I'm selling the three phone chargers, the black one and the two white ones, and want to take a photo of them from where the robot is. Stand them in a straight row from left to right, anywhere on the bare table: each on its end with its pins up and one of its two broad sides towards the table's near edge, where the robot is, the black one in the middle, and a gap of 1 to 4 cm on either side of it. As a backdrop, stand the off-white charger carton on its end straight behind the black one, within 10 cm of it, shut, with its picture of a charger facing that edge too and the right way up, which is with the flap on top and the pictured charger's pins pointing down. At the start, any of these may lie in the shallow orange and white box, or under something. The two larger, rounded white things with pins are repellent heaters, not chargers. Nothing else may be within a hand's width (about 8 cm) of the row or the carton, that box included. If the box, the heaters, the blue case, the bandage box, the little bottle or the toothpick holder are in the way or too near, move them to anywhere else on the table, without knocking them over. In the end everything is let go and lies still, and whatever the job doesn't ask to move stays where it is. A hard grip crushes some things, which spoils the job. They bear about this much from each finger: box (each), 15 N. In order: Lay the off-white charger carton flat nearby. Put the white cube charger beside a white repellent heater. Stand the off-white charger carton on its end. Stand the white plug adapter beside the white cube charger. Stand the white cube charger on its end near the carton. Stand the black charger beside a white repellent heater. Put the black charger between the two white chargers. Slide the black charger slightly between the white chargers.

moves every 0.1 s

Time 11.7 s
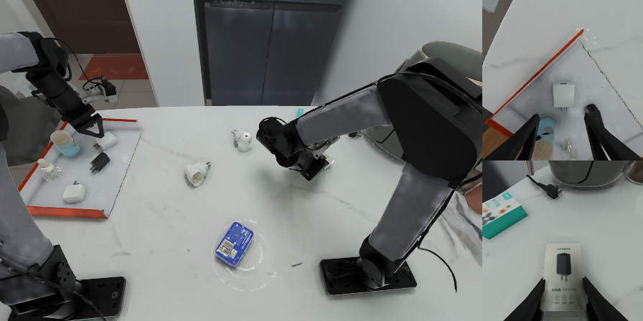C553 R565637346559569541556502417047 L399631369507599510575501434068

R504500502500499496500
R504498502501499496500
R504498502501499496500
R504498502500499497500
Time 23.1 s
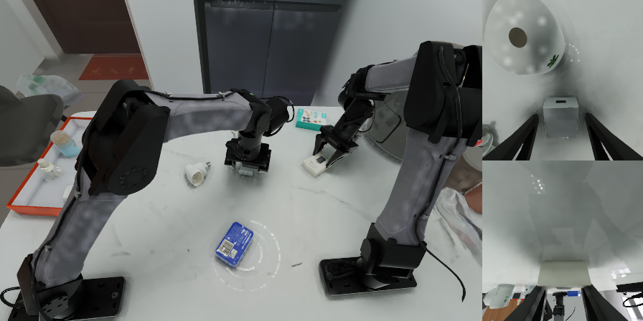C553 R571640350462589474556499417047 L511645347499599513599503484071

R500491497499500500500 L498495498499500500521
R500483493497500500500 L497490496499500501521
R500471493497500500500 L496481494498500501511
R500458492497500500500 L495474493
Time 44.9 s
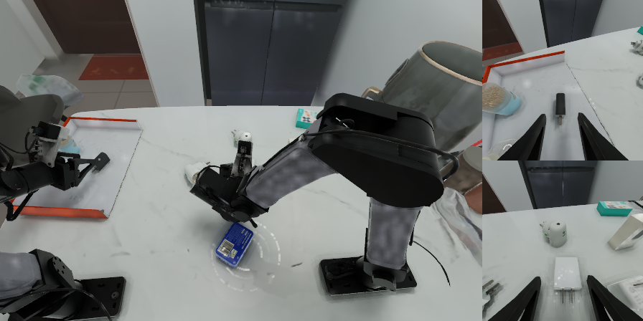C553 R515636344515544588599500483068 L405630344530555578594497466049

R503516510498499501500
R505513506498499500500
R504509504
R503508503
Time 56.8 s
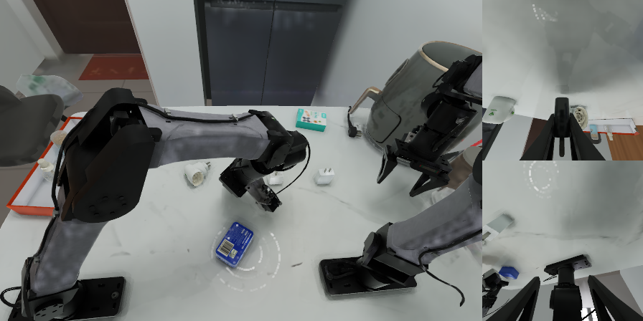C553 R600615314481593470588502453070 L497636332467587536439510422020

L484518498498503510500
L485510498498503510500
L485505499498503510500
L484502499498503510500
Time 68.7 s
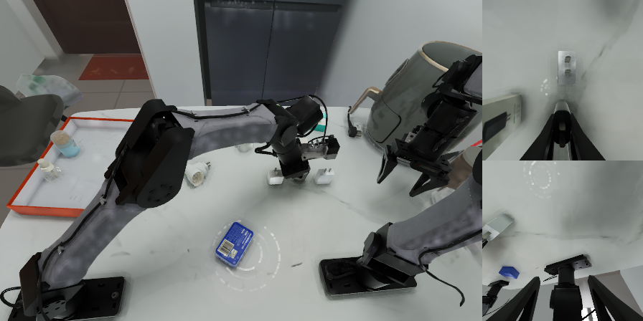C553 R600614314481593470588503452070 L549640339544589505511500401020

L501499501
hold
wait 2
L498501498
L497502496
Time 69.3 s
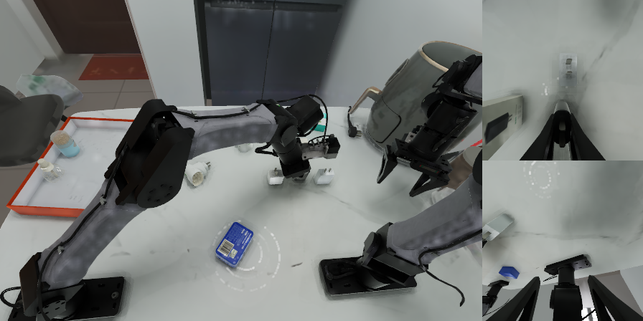C553 R600614314481593470588503452070 L550640339545589505511500401020

L497504495
L496503495
L498499498
L496501497
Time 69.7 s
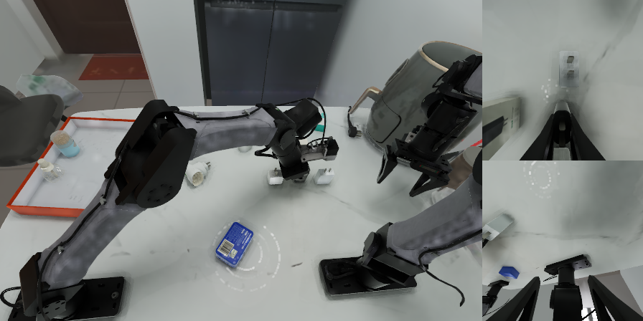C553 R600614314481593470588503452070 L550642339546589506512500401020

L494501496
L493502496
L492502495
L492502495499500503500
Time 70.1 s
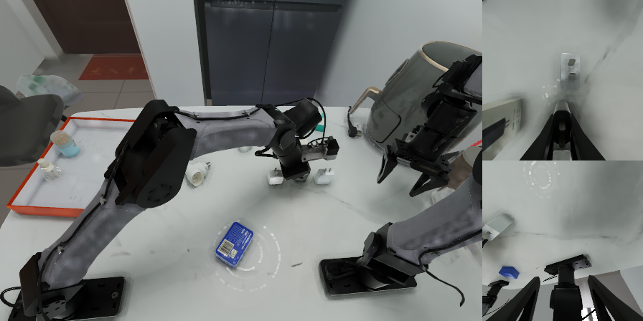C553 R600614314481593470588503452070 L551642340547588507512501401020

L492502494499500503531
L491502495498500503531
L493499496499500502519
L498491499
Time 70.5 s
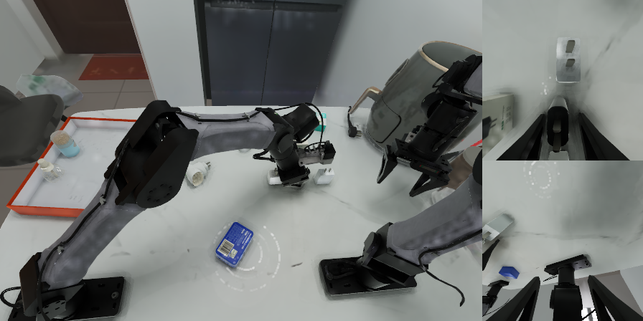C553 R600614314481593470588503452070 L548645339544590505512500401050

L500490499
L500489500
L500488500
L500488500
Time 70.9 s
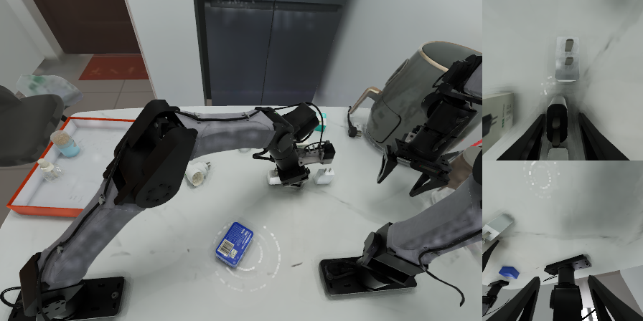C553 R600614314481593470588503452070 L548644338544590505512500401050

L498484499
L496483498
L493480498499500501500
L491477497
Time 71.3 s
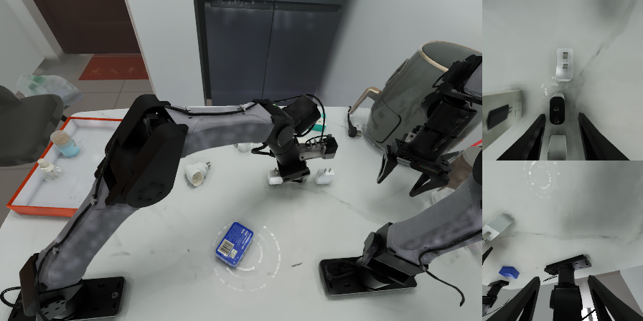C553 R600614314481593470588503452070 L547638338544589505512500401050

L490465499500500500500
L491451501503500497500
L478435505505497494500
L464425507506494492500
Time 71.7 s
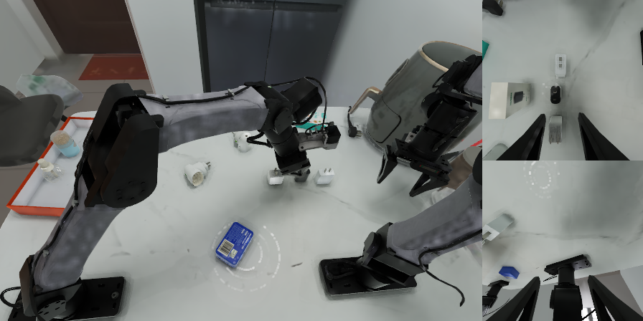C553 R600614314481593470588503452070 L543623336546588507513501401050

L442440507504490496500
L431460507501488499500
L434489506497488503517
L440506506495489506517
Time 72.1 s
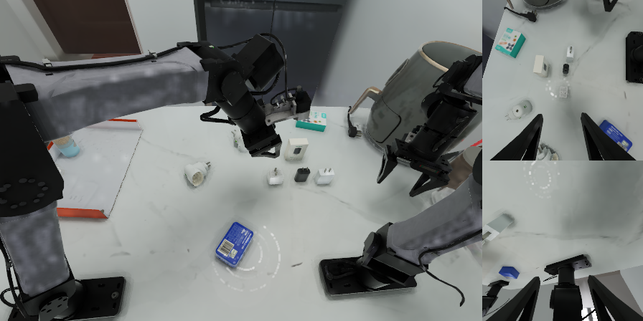C553 R600614314481593470588503452070 L522607337548586515524504403062

L461516506495492506512
L476519505495495505500
L490514504497497503500
L495510503498498502500
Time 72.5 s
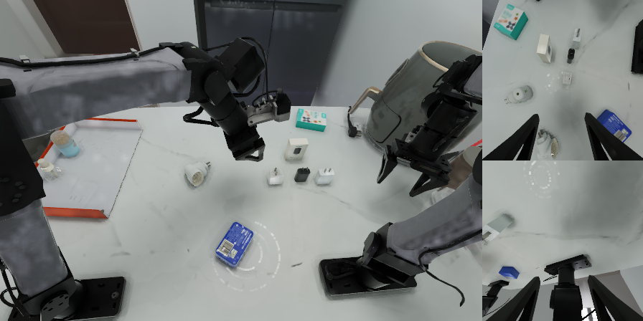C553 R600614314481593470588503452070 L514610338543589514528501404070

L497507503
L497507504
L497507504
L497507504
L498506503
L499506502
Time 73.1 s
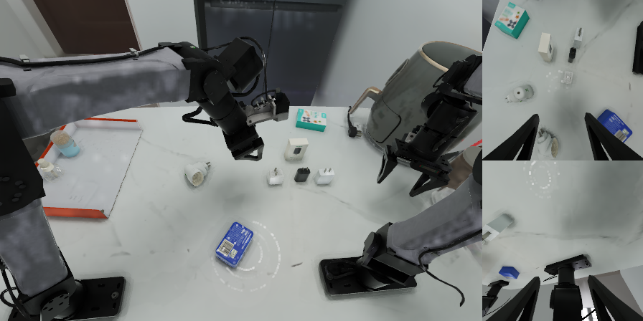C553 R600614314481593470588503452070 L513610338543589515530501404070

L500506501
L500506501
L500506501
L500505501
L501505500
L501505500
L501505500
L501504500
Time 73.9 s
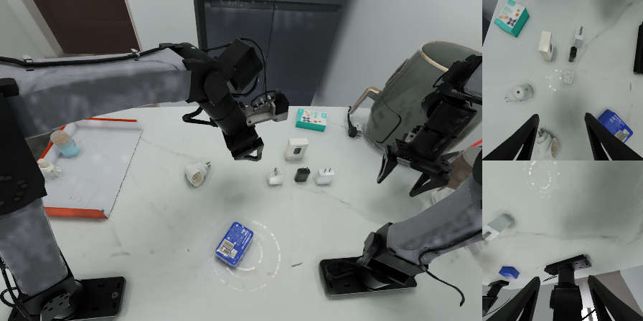C553 R600614314481593470588503452070 L513611339542589514530501405070

L501502500
hold
hold
hold
L505501501500501499494
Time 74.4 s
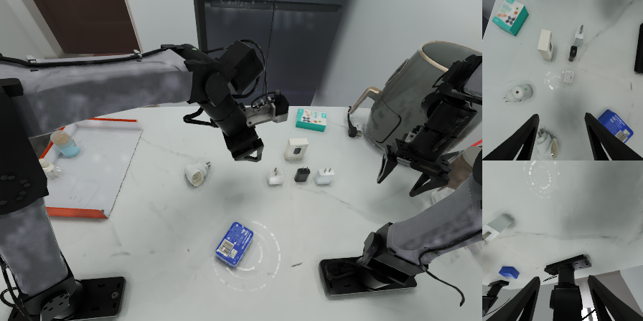C553 R600614314481593470588503452070 L513611339542590514530501405069

L510503501500502499494
L528511502500505499488
L545515502501508498488
L563519501501511498488
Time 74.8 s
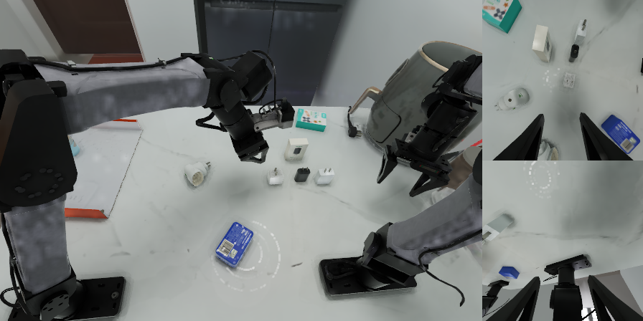C553 R600614314481593470588503452070 L519619340540591510528499404053

L572522497501514498492
L571519498502514497495
L563518497501512498500
L544509498501510498500
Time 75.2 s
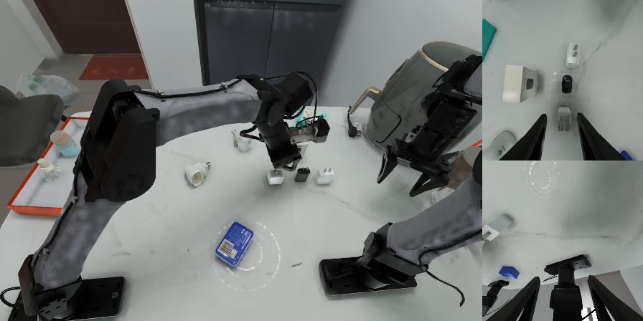C553 R600614314481593470588503452070 L541628341542591507518500402046

L531501498502508497500
L515495495501506498500
L510491494501505498500
L508492494501505498500
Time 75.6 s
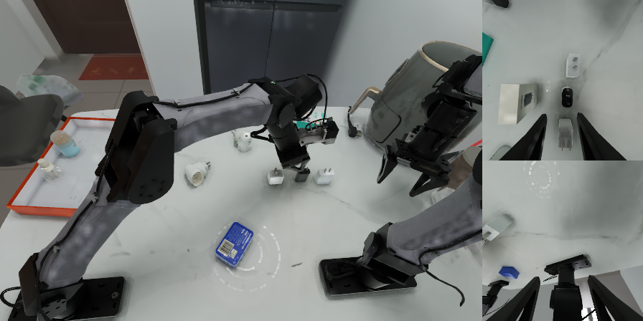C553 R600614314481593470588503452070 L545629342542590507516500401046

L507494494501505498500
L507495494501505498500
L507495494501505498500
L506496494500504498500
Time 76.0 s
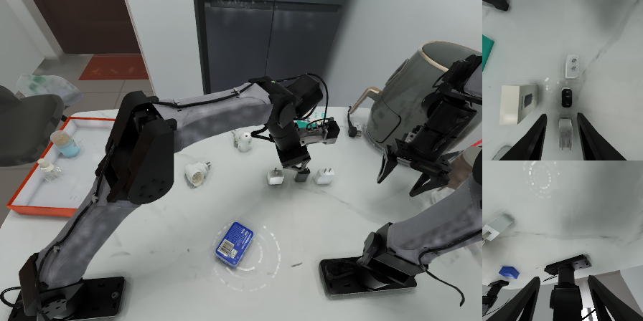C553 R600614314481593470588503452070 L545628341543590507514501401046

L506496495500503498500
L504498496
L502498498
hold
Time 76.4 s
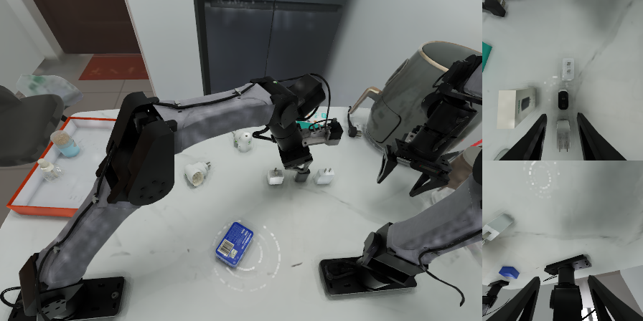C553 R600614314481593470588503452070 L547628340544590506512501401046

hold
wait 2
L505508502
L509517503501499498500
L511525503
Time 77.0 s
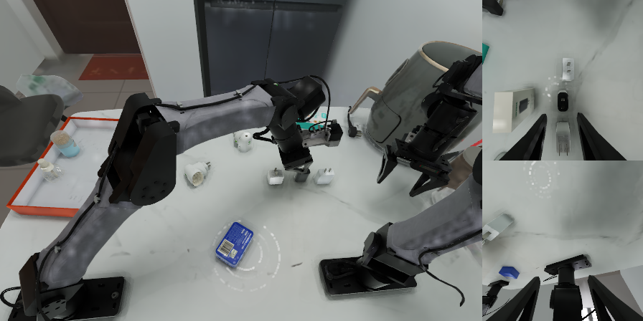C553 R600614314481593470588503452070 L547630340544590505511500401046

L512529502
L510530501500499499500
L508529501
L506523501500499500500
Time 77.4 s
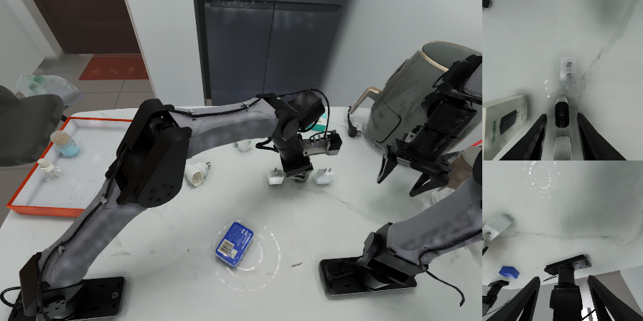C553 R600614314481593470588503452070 L550637340544589505510500401046

L504518501
L503512501
L502509501
L501508501500498500494
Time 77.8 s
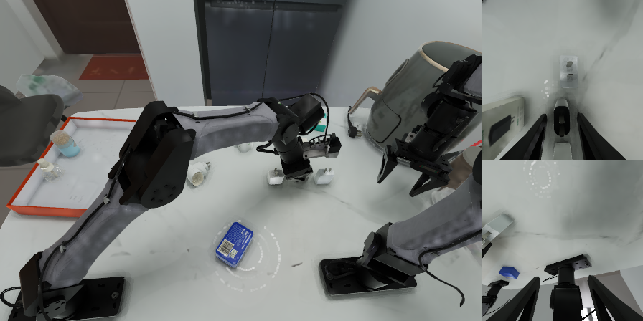C553 R600614314481593470588503452070 L550639340545589505510501400045

L501508501500498500494
L501507501500498500494
L501507501
L500507501
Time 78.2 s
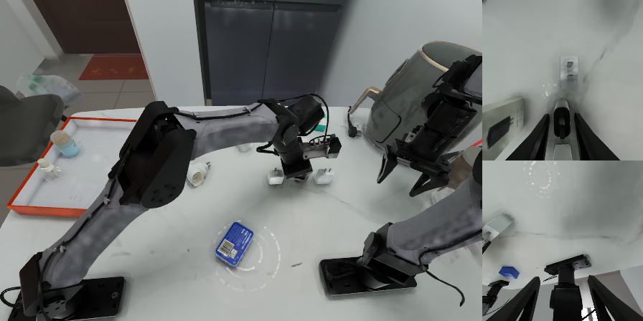C553 R600614314481593470588503452070 L550640340545589505510501401038

L500506501
L499504501
L499502501
L499500501500499501494
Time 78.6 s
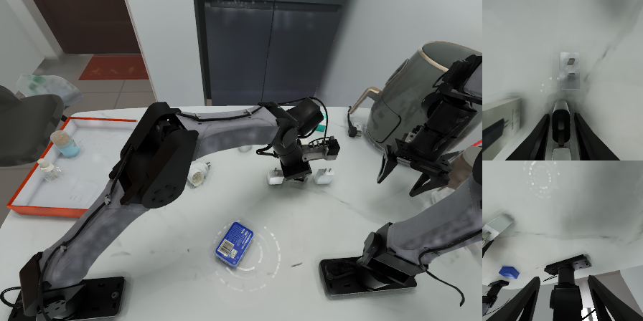C553 R600614314481593470588503452070 L550642339545589505511500401037

L500498502501500501494
L500498502501500500488
L500497502501500500488
L500495502501500500488
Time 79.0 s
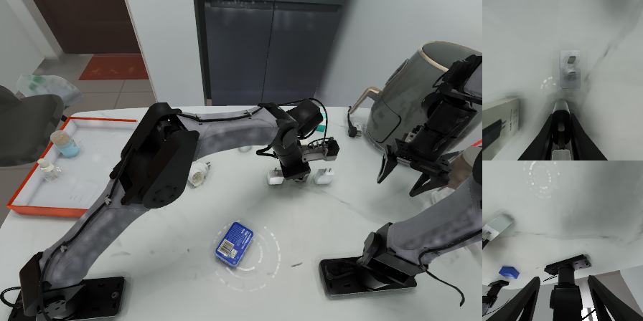C553 R600614314481593470588503452070 L550642339544590505511500401022

L501495502501500500488
L501495502501500500489
L500496501500500500494
L498500499500500501494
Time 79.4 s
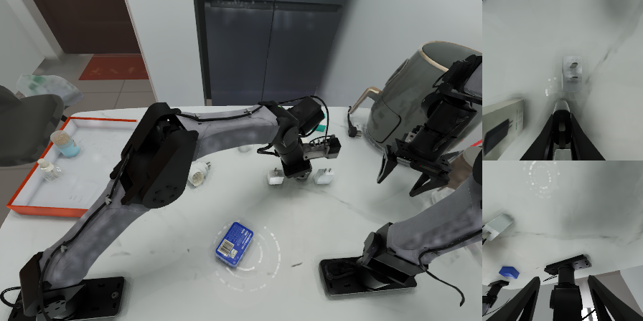C553 R600614314481593470588503452070 L551641340545589506512501401020

L497500498499500501494
L498498498499500501504
L496497497
L496496497
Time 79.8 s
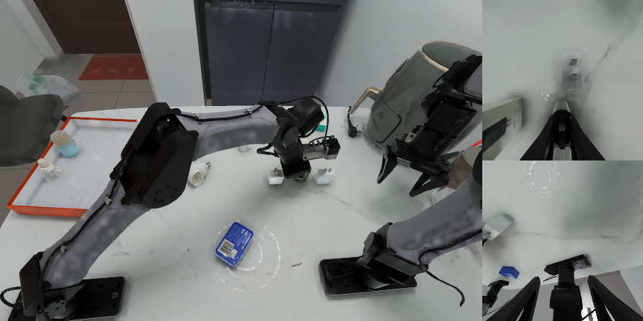C553 R600614314481593470588503452070 L550641340544590506512500401020

L495496496
L493496495
L493496495
L495493496
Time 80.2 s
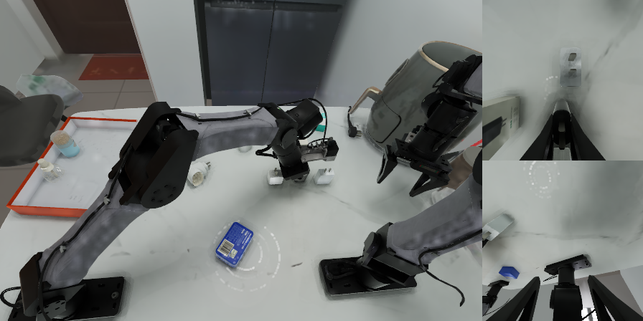C553 R600614314481593470588503452070 L549642339544590505512500401020

L495494497
L495494497
L495495497
L495495497
L495495496
L495495496
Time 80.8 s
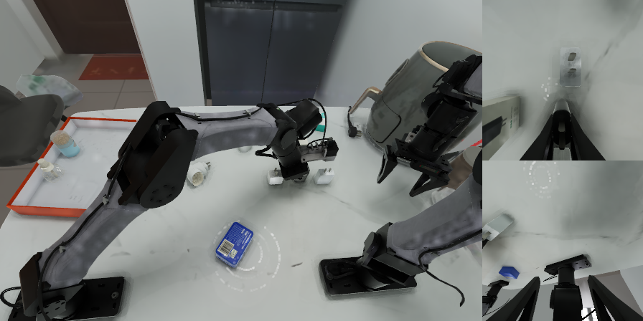C553 R600614314481593470588503452070 L549642339544590506512500401020

L495495497
L496495497
L497495498
L498495499
